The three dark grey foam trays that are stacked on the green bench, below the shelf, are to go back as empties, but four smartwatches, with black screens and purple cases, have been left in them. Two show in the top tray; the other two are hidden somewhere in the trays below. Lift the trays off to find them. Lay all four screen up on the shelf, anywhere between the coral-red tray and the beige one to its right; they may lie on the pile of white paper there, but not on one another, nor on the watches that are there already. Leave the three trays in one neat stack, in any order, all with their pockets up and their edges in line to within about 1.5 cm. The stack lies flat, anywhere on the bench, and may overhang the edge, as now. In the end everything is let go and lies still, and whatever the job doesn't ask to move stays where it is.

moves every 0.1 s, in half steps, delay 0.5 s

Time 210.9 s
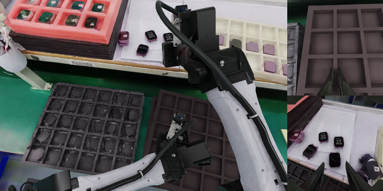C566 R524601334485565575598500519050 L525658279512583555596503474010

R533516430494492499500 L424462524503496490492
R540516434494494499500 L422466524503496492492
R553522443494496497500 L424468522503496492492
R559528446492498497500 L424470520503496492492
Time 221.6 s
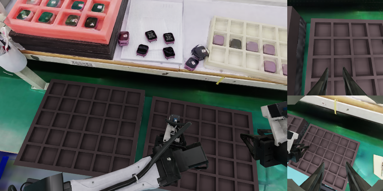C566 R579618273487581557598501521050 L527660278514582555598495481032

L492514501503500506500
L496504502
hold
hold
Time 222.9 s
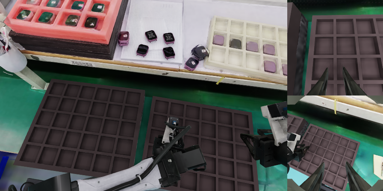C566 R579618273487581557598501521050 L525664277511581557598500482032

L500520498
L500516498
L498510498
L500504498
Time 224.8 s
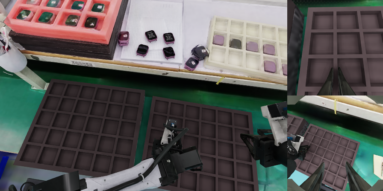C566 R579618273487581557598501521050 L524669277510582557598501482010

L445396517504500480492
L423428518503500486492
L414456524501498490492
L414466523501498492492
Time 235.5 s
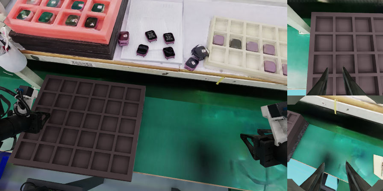C566 R579618273487581557598501521050 L409641294509584554599497487032

L501488506
L500490504
L500494502
hold
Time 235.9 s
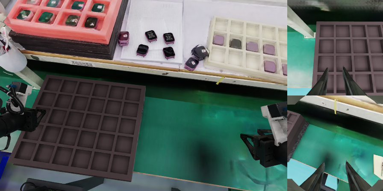C566 R579618273487581557598501521050 L409637294509582556599498487032

hold
hold
hold
hold
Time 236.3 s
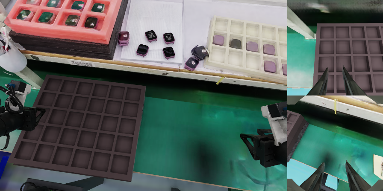C566 R579618273487581557598501521050 L409636295509582557599498487032

hold
hold
hold
hold
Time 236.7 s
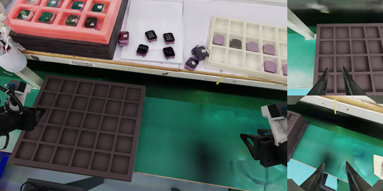C566 R579618273487581557598501521050 L409636295509582557599499486032

hold
hold
hold
hold
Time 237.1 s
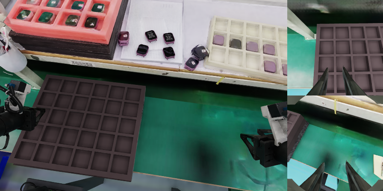C566 R579618273487581557598501521050 L409636295509582557599499486032

hold
hold
hold
hold
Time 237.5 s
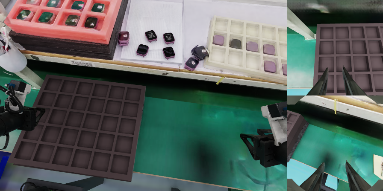C566 R579618273487581557598501521050 L409636295509582557599499486032

done
